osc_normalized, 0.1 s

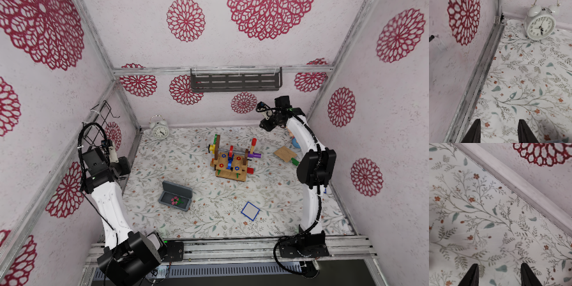R 566 -217 207, 58 26 -77, 58 -79 18, 36. L 299 461 262, 74 20 -64, 26 -97 0, 34. Camera -133 65 891, 64 -1 -77, -3 -100 -1

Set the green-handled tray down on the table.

[-0.022, -0.064, -0.040, -0.026, 0.042, -0.018, 0.28, 0.000, 0.000, 0.000, 0.000, 0.000, 0.000, 0.30]
